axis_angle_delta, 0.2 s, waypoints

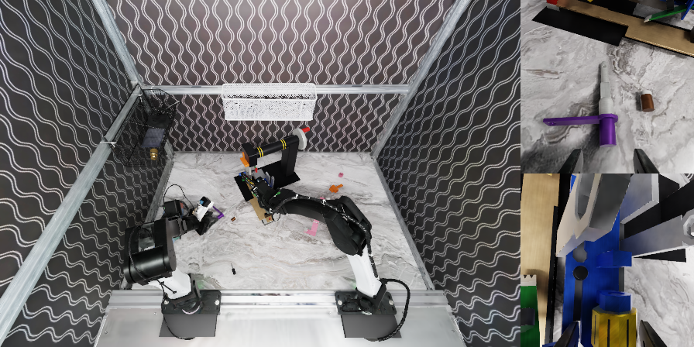R 404 3 70, 66 -9 -74, 39 -81 44, 46. L 317 273 51, 55 -61 -57, -70 -71 8, 40. Camera -125 62 900, 63 0 -78, 0 -100 0

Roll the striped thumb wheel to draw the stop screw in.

right position: 0.2 1.2 2.4; rotation: 0.97 0.23 0.13 15.6; gripper: 4.7
left position: 0.0 0.0 0.0; rotation: -0.35 -0.49 -0.80 0.2; gripper: 4.0
